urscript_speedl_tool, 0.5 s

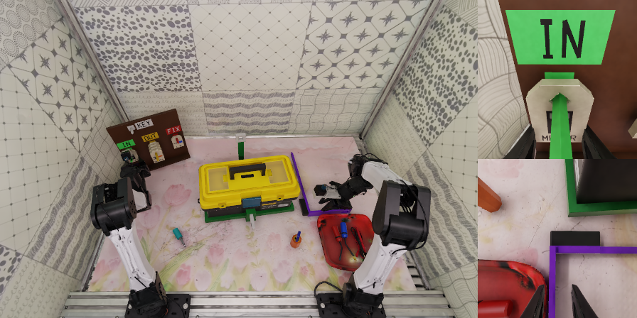R 307 830 427, -54 84 -6, -8 2 100, 28. L -469 798 632, -40 11 91, 92 0 40, 45. Camera 895, -2 78 62, 100 2 0

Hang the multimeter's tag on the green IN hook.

speedl(in_tool([0.000, 0.000, 0.000, 0.00, 0.00, 0.00]), a=5) # right
rq_move(179) # right
speedl(in_tool([0.000, 0.002, 0.000, -0.01, 0.00, 0.00]), a=5) # left
rq_move(241) # left
